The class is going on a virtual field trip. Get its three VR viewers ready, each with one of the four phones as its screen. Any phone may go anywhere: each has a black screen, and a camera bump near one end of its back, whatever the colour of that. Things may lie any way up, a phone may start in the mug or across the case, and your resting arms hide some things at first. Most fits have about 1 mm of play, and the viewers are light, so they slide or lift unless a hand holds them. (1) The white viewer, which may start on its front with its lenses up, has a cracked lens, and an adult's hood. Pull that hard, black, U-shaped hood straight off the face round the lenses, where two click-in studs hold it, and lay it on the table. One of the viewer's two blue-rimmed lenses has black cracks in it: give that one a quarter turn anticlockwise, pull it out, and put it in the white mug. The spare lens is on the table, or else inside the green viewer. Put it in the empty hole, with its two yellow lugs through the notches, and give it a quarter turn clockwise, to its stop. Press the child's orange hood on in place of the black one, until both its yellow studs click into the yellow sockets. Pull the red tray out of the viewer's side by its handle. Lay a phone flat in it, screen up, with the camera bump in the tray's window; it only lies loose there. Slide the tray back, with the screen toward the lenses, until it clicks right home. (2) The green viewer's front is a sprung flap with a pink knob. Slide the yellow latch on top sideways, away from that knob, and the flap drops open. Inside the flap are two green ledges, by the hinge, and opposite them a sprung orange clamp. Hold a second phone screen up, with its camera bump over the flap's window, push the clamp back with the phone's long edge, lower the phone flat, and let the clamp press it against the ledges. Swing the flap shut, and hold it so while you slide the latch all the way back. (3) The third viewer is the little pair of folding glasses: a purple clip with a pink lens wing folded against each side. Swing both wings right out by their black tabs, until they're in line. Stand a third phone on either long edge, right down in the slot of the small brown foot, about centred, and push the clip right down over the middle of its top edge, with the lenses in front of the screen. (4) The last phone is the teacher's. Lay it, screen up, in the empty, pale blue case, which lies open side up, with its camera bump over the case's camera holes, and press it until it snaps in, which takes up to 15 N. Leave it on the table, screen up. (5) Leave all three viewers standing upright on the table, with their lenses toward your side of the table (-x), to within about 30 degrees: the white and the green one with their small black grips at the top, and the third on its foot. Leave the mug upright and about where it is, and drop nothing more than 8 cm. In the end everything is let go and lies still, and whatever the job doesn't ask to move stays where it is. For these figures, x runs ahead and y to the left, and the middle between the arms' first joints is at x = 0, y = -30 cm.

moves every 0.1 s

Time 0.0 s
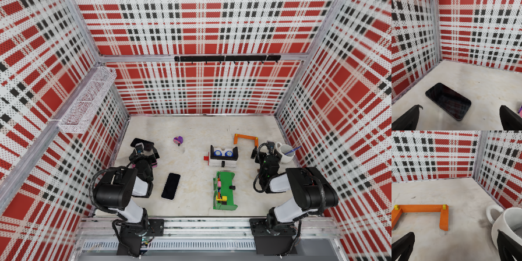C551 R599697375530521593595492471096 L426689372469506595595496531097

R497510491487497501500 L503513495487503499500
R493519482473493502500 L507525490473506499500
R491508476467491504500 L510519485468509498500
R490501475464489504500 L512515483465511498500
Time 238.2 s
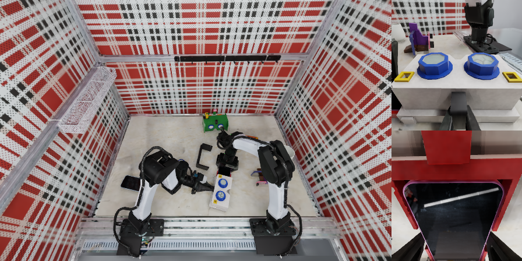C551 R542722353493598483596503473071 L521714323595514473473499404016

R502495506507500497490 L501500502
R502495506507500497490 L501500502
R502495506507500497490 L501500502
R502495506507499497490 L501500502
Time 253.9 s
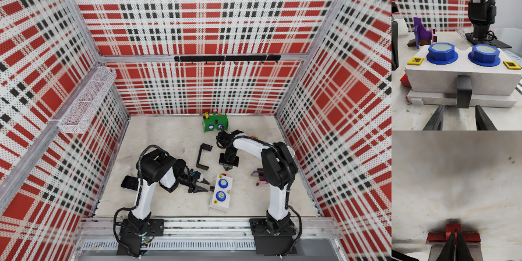C551 R542714349496598481597500477000 L517715326595515473474496404040

R494442465504480499500 L485475513500506501500
R490445455506473499500 L474468501500506500500
R488453448507469499540 L456474480498504499500
R489461444507468498540 L448479467497503498500
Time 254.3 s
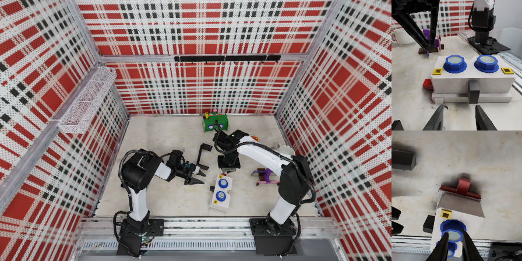C551 R536695335496599491600505504027 L510705331595516474473502404040

R487473444507468498540 L456489470496502498500
R484481447509468499518 L469492478496501499500
R484495451508471499511 L484495484496502499500
R484505455507473500500 L492494487497502498500
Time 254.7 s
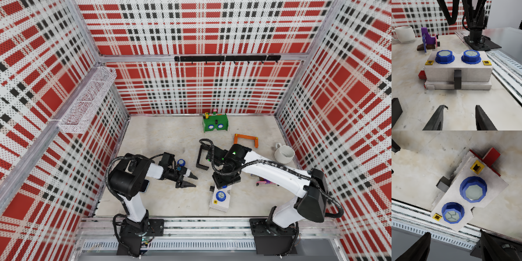C551 R531688315497600497592504539056 L501705327595517475474501403040

R492515473504484498500 L496491490498502497500
R498519490502493497500 L497490493498502497500
R499513502502499498500 L497490493498502497500
R498508506 L497490493498502497500
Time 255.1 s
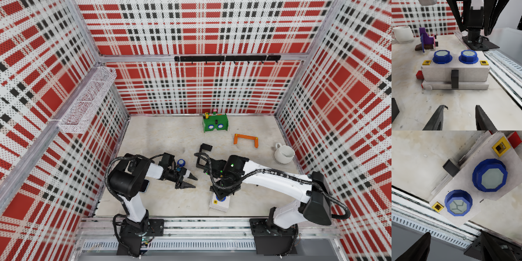C551 R531692309499600497587502549057 L501704326595516474473500404040

R496504506 L497491495499501497500
R497503505 L498494497
R497503505 L499498498
R498504504 L499501498
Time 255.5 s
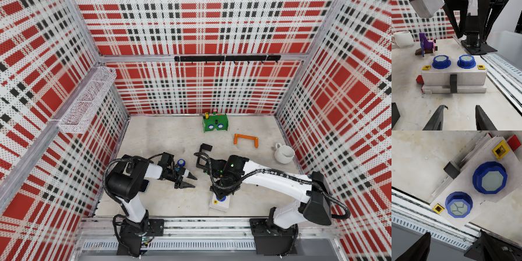C551 R530692309499600498587502549057 L500702326595513473473501404040

R498503504 L500502498
R498503503 L500502499
R499503501 L500502499
R499503501
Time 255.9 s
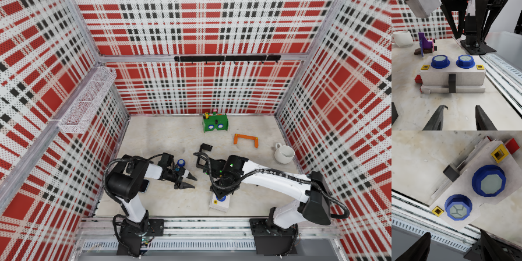C551 R530693310499600499587501549057 L500702325595513473473501404040

hold
hold
hold
hold
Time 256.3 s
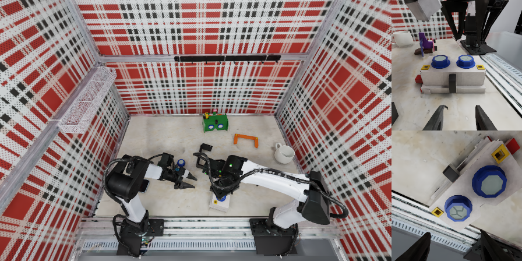C551 R530693310500600499587501549057 L500702325595513473473501404040

hold
hold
R499503501
R498507503
R498511503
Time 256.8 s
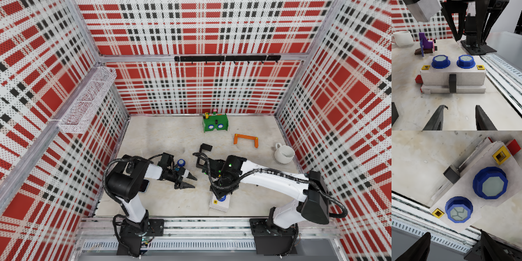C551 R529694310499600499587501549057 L500702325595513473473501404040

R499514503500500501500
R501515502
R500514502
R499514502
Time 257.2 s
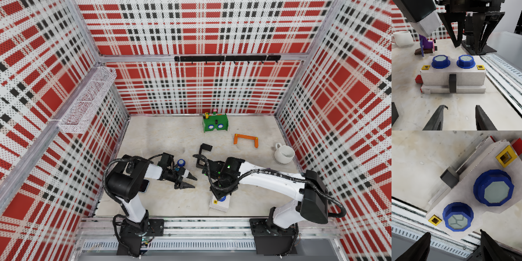C551 R530698311499600500587501549057 L500702325595513473473501404040

R499514502
R499515502
R499515501
R500515501
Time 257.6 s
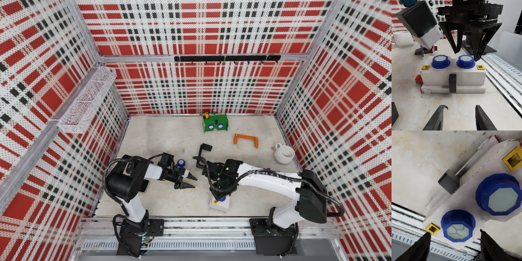C551 R529702311499600500587501549057 L500702325595513473473501404040

R501514501
R501512500
R501509499
R501506499
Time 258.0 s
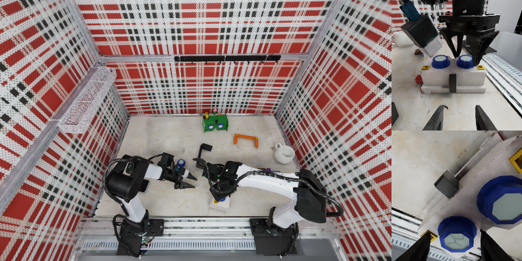C551 R530705311499600500587501549057 L500702325595513473473501404040

R501504499
R501502499
R502502499
R502501499
